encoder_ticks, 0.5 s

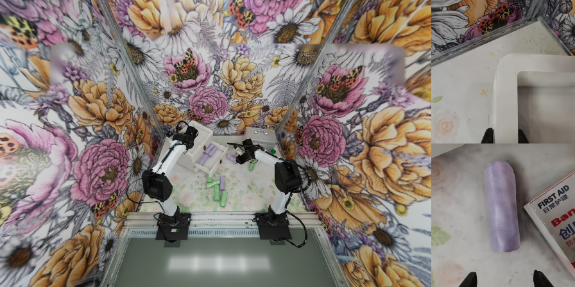R joints 18 106 75 -34 -10 -18, 400 -143 84, 32 29 -90, 62 -79 -3, 49. L joints -17 98 97 -69 -44 -71, 388 308 261, 44 59 -68, 85 -51 11, 17. Camera -128 55 901, 65 -1 -76, -1 -100 1
2252,3258,2896,1656,1929,1849,49,1854,3162,3150,1261,1546,1243,17

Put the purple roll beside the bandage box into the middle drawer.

2248,3267,2884,1704,1888,1775,50,1854,3162,3150,1261,1546,1243,3
